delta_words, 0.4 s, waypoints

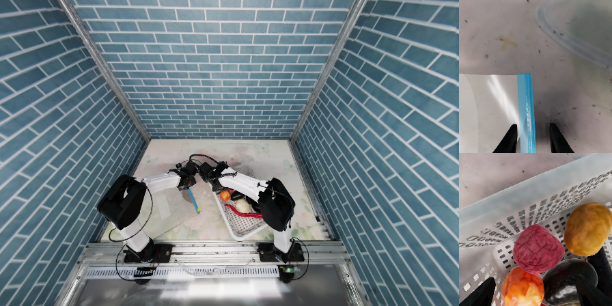R -13 705 357, 19 91 36, 98 -21 2, 81. L -261 784 412, -24 88 41, 86 0 51, 35. Camera 801, 0 77 64, 100 -1 0

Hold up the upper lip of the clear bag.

R right 10 down 32 away 14 tipaway 0 close 1 L right 0 tipaway 0 close 35
